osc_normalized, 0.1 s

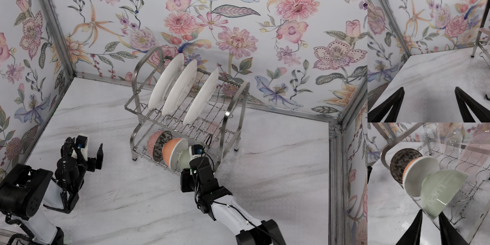R 336 -50 120, 63 46 -62, 43 -88 -21, 29. L 363 323 112, 98 13 -16, 10 -98 -18, 94. Camera -251 -175 1204, 58 14 -80, 24 -97 0

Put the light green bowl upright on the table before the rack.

[-0.002, 0.000, -0.001, 0.000, 0.000, 0.000, 0.38, 0.000, 0.000, 0.000, 0.000, 0.000, 0.000, -1.00]
